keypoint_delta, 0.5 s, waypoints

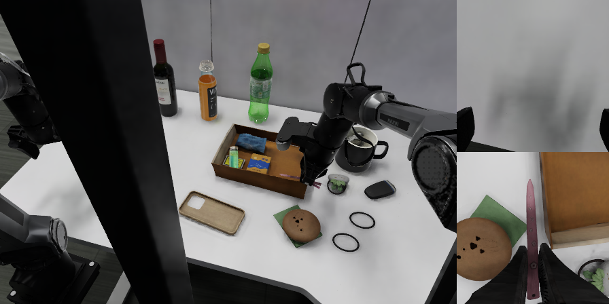R 170 546 478, -14 99 8, 44 -1 90, 8. L -378 522 524, -3 99 16, 100 4 -6, 99. Camera 653, 0 70 71, 100 0 0

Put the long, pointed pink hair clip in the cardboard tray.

R500513616508499540518499511 L500500500504500500495500500
